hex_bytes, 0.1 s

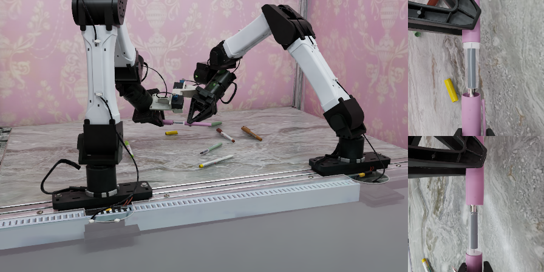R -39 304 1284, -57 64 -51, 8 66 74, 11. L -129 303 1284, 42 69 59, -13 69 -71, 15. Camera 376, 0 26 96, 100 0 0

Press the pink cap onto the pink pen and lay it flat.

800800800805808806FFF8597FE8207FF8087F8FFF
